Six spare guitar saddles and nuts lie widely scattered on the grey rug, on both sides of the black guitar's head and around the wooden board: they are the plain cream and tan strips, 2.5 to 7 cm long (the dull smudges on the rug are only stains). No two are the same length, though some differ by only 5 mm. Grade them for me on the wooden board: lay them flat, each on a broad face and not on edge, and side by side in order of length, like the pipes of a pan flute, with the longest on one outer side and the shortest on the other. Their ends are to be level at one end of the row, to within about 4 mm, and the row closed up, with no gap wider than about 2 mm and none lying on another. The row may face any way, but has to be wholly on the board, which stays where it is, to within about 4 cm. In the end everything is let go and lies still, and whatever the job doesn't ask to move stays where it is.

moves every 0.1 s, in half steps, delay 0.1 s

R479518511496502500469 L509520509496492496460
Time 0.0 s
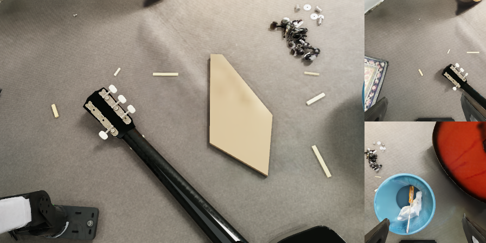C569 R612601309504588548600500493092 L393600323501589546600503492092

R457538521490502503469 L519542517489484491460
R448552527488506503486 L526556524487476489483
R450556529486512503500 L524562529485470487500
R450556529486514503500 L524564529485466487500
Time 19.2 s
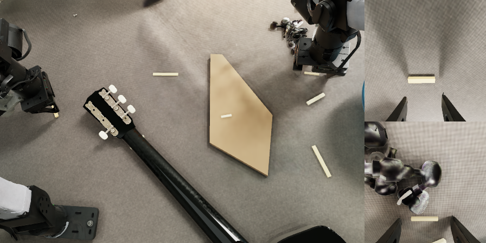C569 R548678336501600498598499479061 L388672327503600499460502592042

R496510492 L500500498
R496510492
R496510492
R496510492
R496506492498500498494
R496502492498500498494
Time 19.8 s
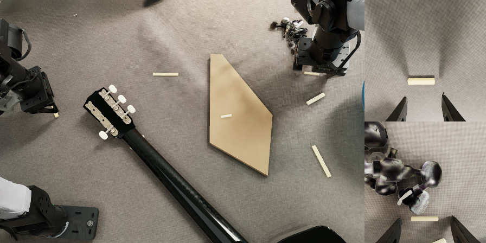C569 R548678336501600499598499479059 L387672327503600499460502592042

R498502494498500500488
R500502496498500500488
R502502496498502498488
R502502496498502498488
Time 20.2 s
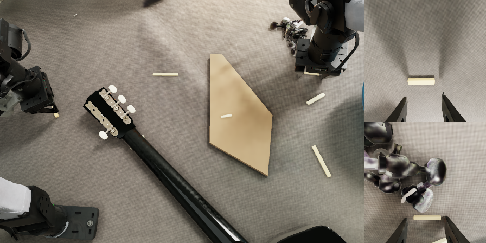C569 R547678335501600499598499480043 L387672327503600499460502592042

R502502496498502500488
R502502496498502500488
R502502496498502498488
R502502496498502498494
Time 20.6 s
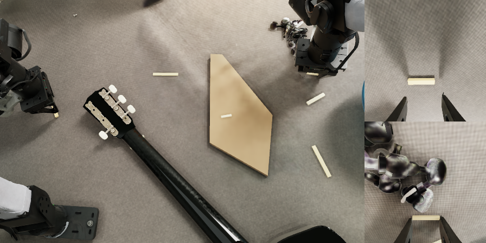C569 R547678335501600499598499480033 L387672327503600499460502592042

R497460508510500505494
R489418521523500513494
R466394502519494509504
R439376488516488507500
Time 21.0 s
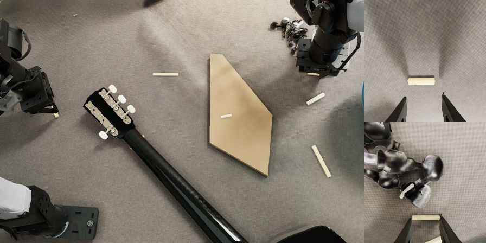C569 R547675335501600500598499480033 L387672327503600499460502592042

R418400477512486505500
R411428480512486507500
R421446479510490505500
R424454477508490505500
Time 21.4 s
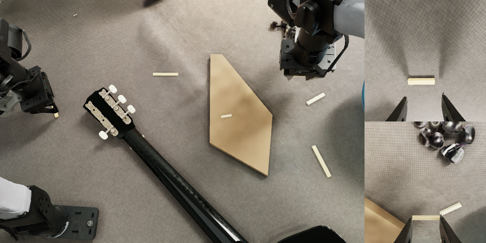C569 R535665328500600500599500489033 L387672327503600499460502592042

R422462475506490504500
R422470475504490502500
R420484473504490502500
R422498471502492500500
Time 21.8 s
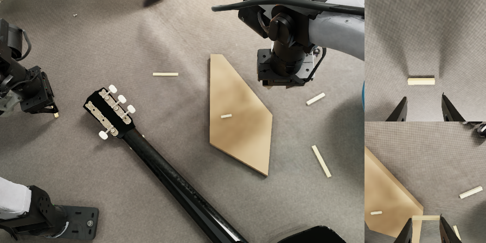C569 R523660321499600501600501496033 L387672327503600499460502592042

R426500471502492500500
R424504471502492500500
R424506471502490500500
R426508473502490502500
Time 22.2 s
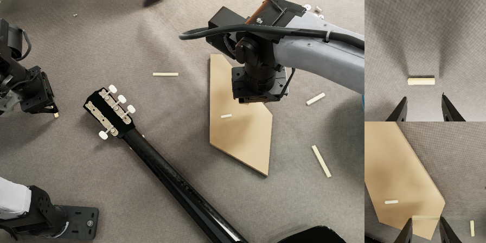C569 R511662313501600499600499503033 L387672327503600499460502592042

R449504485502494502500
R461508492502496502500
R466512496502496502500
R466518496
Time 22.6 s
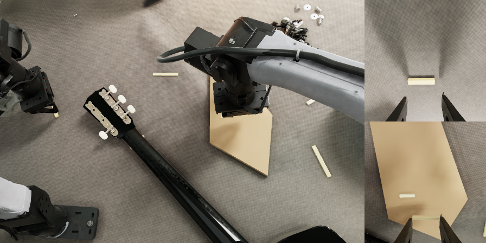C569 R504665309502600498600498507033 L387672327503600499460502591042

R467518492500496502500
R472514496
R474506500502496504500
R474504502502496506500
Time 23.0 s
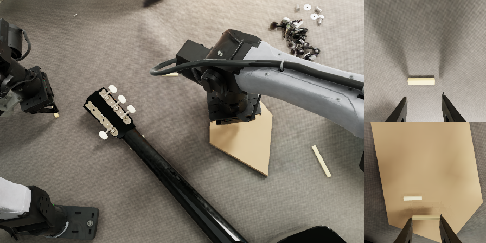C569 R501669306505600497599496510033 L387672327503600499460502591042

R474502502504496506500
R476500506504496506500
R480504505504498506500
R482508507504498506500
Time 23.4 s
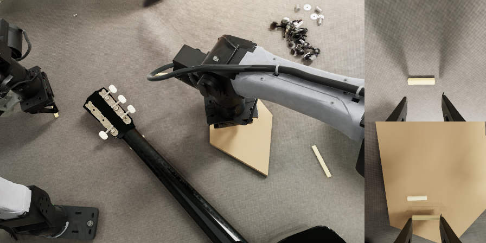C569 R500671305504600497599496511033 L387672327503600499460502591042

R486508507
R494508502
R496508500
R496506500
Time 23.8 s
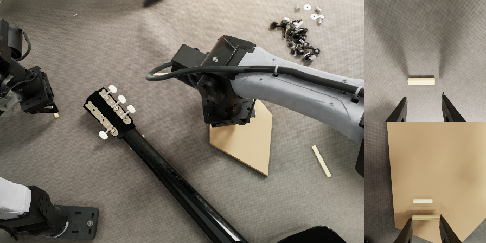C569 R498671306502600499599498511033 L387672327503600499460502591042

R496506500
R496506500
R496506500
R498506500
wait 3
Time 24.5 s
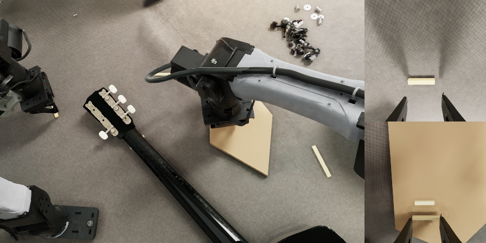C569 R498672306502600499599498511033 L387672327503600499460502591042

hold
R502502506
R503506510500496500500
R505506510
R505506514
R505504516
R505504514
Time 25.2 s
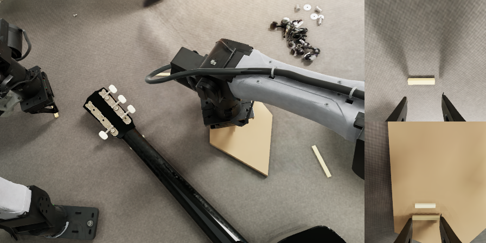C569 R497673306502600498599498513033 L387672327503600499460502591042

R505502514
R505498514
R505498514
R507498514
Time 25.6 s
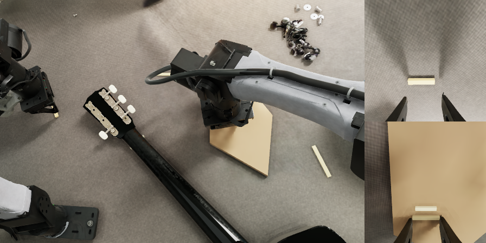C569 R497674306502600498599498514033 L387672327503600499460502591042

R507498514
R505498512
R502498506
hold
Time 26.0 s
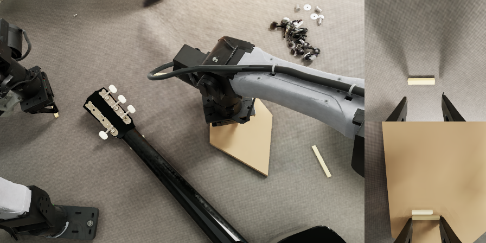C569 R498674308502600499599498513033 L387672327503600499460502591042

hold
hold
R498498500500500500519 L500500500500500500524
R498498500500500500519 L500500500500500500524
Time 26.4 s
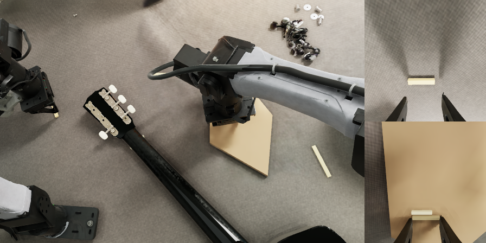C569 R498674308502600499599498514036 L387672327503600499460502591048

R498498500500500500511 L500500500500500500511
R498496500
R498496500
R498496500
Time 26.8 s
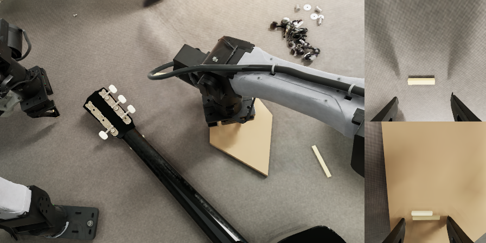C569 R498674308502600499599498514051 L387672327503600499460502591065

R494468502504500506500
R488438507509500513500
R488428507509500515500
R519420511505494512500
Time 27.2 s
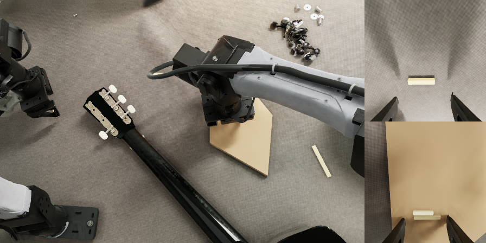C569 R498673308502600499599498514051 L387672327503600499460502591065

R547414515501488508500
R563418518498486504500
R579442515496484500500 L498504498
R585464509494480498500 L498506496
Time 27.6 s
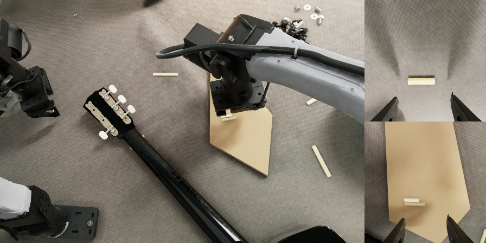C569 R504665311500600498599500517051 L387672327503600499460502591065

R586474503492478497500 L497508490
R586474505492478499500 L495512488
R589472506492478499500 L493512490
R584472505492478501500 L492510493
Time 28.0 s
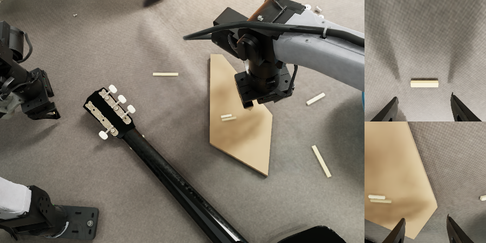C569 R518665314504600492597498525051 L387673326503600498460503591065

R584478505492476501500 L491508491502498500500
R586484503490476501500 L491508491
R584486503490476499500 L491508491
R576494501492478501500 L492506495
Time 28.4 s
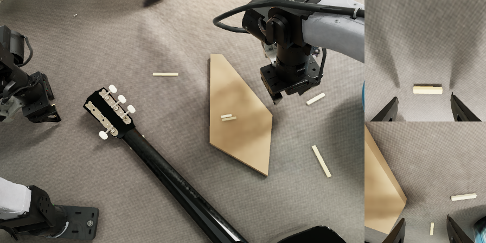C569 R532665316508599486594497533051 L387675324503600497459504591065

R564500498494478500500 L494506498
R554502497494480500500 L494506500
R542498499498482502500 L494506500
R536496502500486502500 L496506498
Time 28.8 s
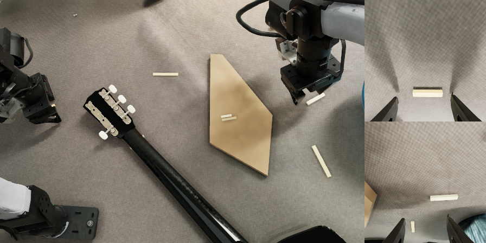C569 R542668317511597480591499541051 L386676324503600498458503591065

R528494498500490502500 L496506498
R520494499502494502500 L496508498
R516498499 L496510498
R516500497 L496510496
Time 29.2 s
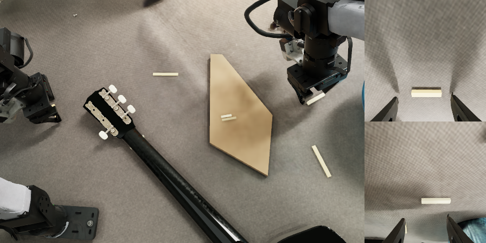C569 R545670318510597479589500545051 L386676325503600499458502591065

R516502497 L496512496
R516502497 L496512496
R516502497 L496514496
R514500495 L496514494
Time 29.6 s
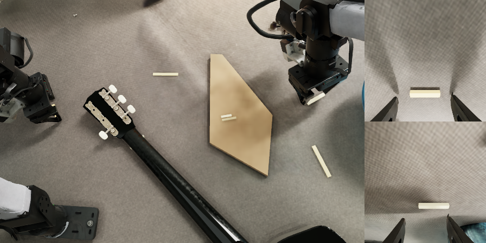C569 R546672318510597479589501546051 L386676325503600500458501591065

R512496493 L496512494
R510494493 L496512494
R510494493 L496512494
R510494493 L498512494
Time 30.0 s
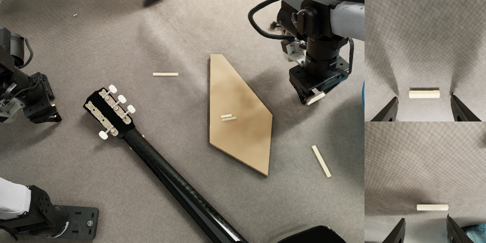C569 R547673318510597479589501546051 L386677325503600500458501591065

R510494493 L498508494
R508490496 L498504498
R506486502
R502486504
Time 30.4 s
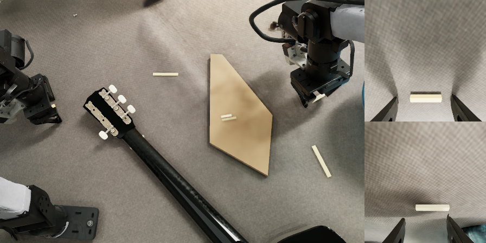C569 R548673317510597478589501546051 L386677325503600499459502591065

R502490504
hold
hold
hold
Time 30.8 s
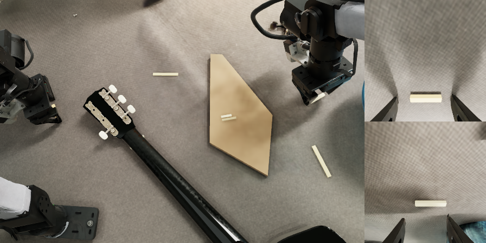C569 R548672318510597480589500546051 L386677325503600499459502591065

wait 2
L500502498500498500494
L500502498500498500494
L500502496498498500488
L500502496498498500488
L500502496498500500488
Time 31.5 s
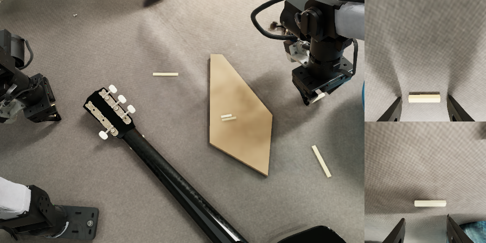C569 R548672318510597480589500546051 L386678325503600500459501591053

L502502496498500500488
L502502498498500500488
L502502498498500500488
L502502498498500500488
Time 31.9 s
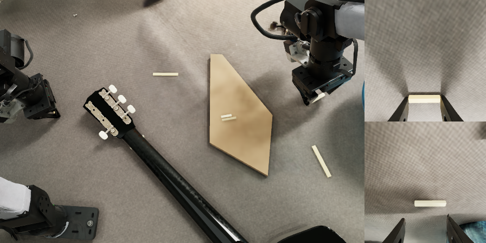C569 R548672318510597480589500546051 L386678325503600500459501591038

L502502498498500500488
L502502498498500500494
L502502498498500500494
L502502498498500500494
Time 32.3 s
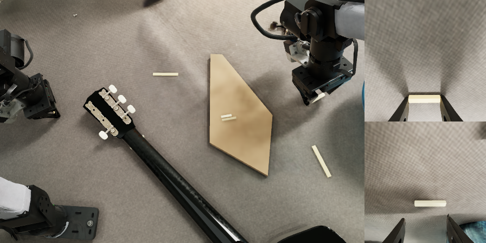C569 R548672318510597480589500546051 L386678325503600500459501591038

L502502498498500500504
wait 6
L499464512514500501500
L496428526530500504500
L496430524530500492500
L497444518527500480500
L500472506518502467500
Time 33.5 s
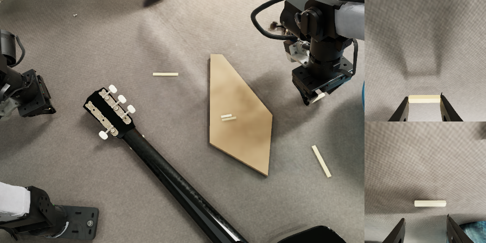C569 R548672318510597480589500546051 L385672327504600508458494590038

L504478504516506463500
L510480503515510459500
L512482503517510459500
L512484507517512459500
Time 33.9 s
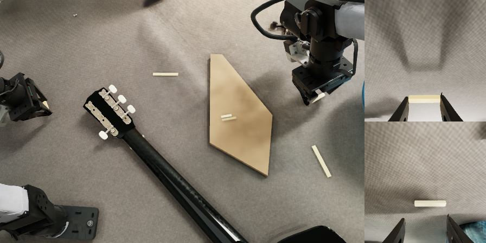C569 R548672318510597480589500546051 L384671325522597511455500589038

L510484507517512459500
L509496511516510471500
L505500522519508485500
L504504524516506493500
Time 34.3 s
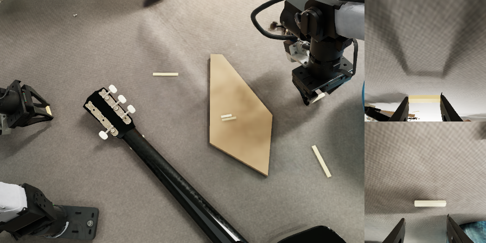C569 R548672318510597480589500546051 L385673322540591512457507590038

L501506518512504497500
L501508510510504497500
L499508510510502499500
L499508510508502499500
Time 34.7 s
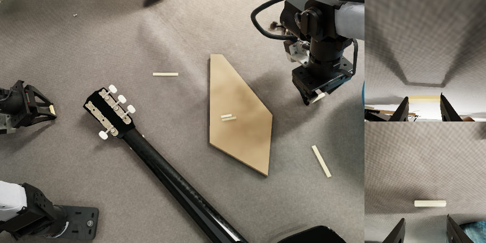C569 R548672318510597480589500546051 L386675324542590513459506591038

L497504510508502499500
L497502510508502499500
L497500512508502501500
L497500510508502501500
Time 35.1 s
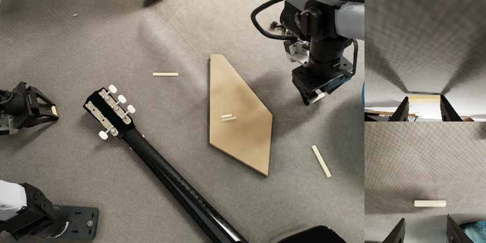C569 R548672318510597480589500546051 L386677324543589514459506591038

L497500508506502502500
L496500506
L496500506
L494500506
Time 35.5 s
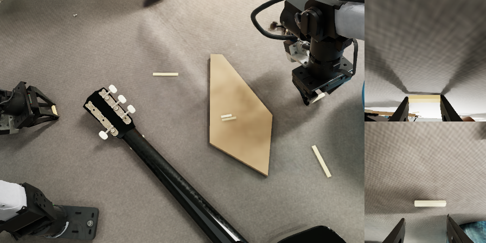C569 R548672318510597480589500546051 L386677324543589514459505591038

L496500506
L496500504
hold
hold
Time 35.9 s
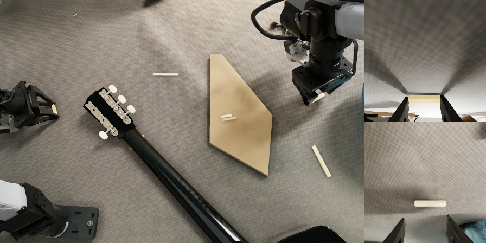C569 R548672318510597480589500546051 L386677325543589516460503592038

hold
L498500500500498500529
L498500500500498500529
L498500500500498500516
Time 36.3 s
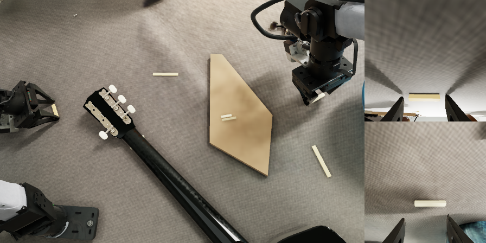C569 R548672318510597480589500546051 L386677325543589516460503592058

hold
hold
hold
L493462512514500507500
L486426525529500514500
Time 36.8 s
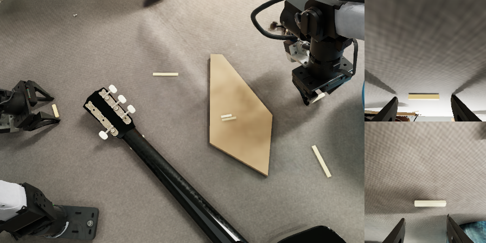C569 R548672318510597480589500546051 L386677325543589517460502592066

L487432523520500525500
L495454514502500530500
L502486502484498531500
L504492502478498533500
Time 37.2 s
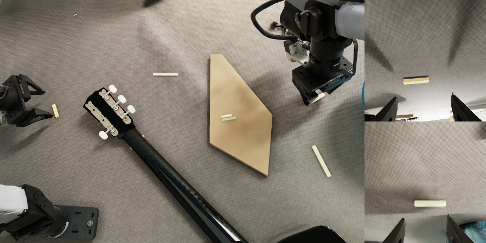C569 R548672318510597480589500546051 L384671326533592521460494592066

L497488508478496537500
L493488510478494539500
L493492508478494539500
L494494506478494539500
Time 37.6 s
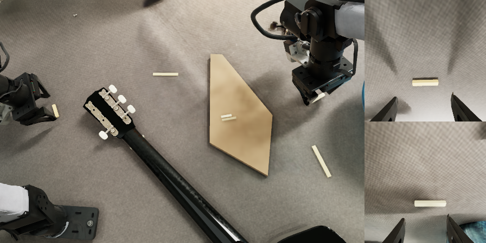C569 R548672318510597480589500546051 L386672324518598507461501592066

L493490510488494529500
L491486515497494518500
L491484517503496512500
L497484518502500508500
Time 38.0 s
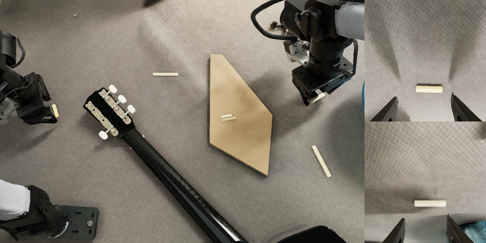C569 R548672318510597480589500546051 L386673323506600498459504591066

L501484518504502504500
L503484518
L503486514
L502490508
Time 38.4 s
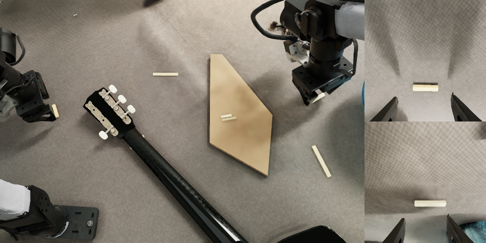C569 R548672318510597480589500546051 L385672325504600498458503591066

L500494504
L500496502
L500496502
L500496502
L500496502
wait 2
L502506500
L506514498
L508520494
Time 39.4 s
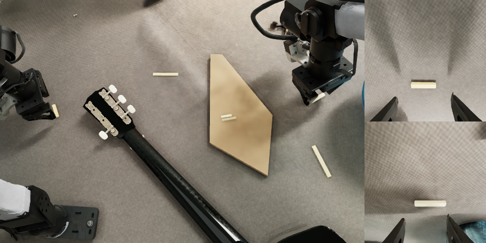C569 R548672318510597480589500546051 L385671325503600499459502591066

L507526490498502500500
L507528482
L505530480
L503532482
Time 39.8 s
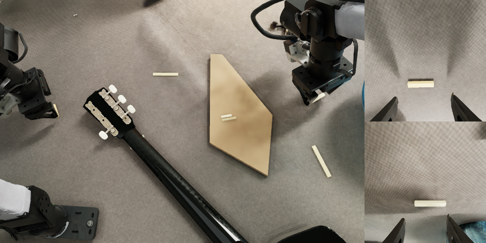C569 R548672318510597480589500546051 L386672327503600501460500592066

L503536484494500500500
L503538484492500499500
L503536480490500499500
L503532478490500499500
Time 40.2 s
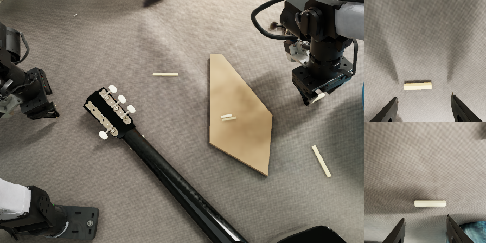C569 R548672318510597480589500546051 L386674327503600503460499592066

L503526478492500499500
L503526478492500499500
L503526480492498499500
L503524480492498499500
L501520482492500499500
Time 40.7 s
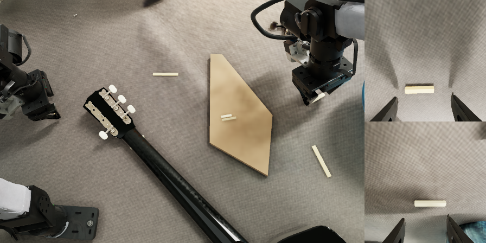C569 R548672318510597480589500546051 L386675326503600501460500592066

L501512490
L500506496
hold
hold
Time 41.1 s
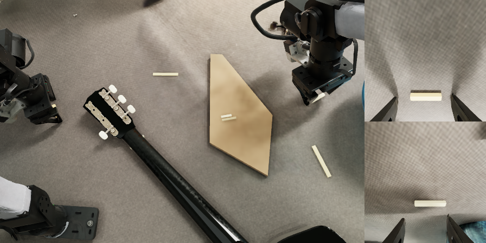C569 R548672318510597480589500546051 L387677325503600498460503592066

hold
L500500500500500500494
L500500500500500500494
L500500500500498500488
L500500500500498500488
L500500500500500500488
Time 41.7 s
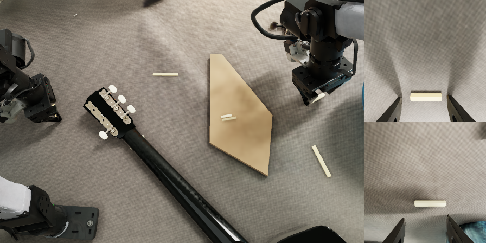C569 R548672318510597480589500546051 L387677325503600498460503592053

L500500500500500500488
L500500500500500500488
L500500500500500500488
L500500500500500500488
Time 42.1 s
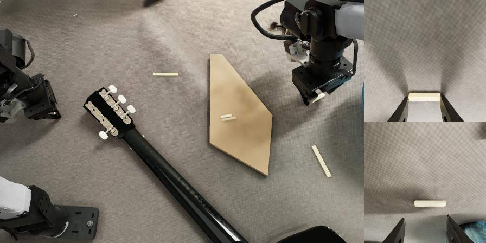C569 R548672318510597480589500546051 L387677325503600498460503592038

L500500500500500500488
L497462514516500503494
L494426528532500506494
L496430524532500492494
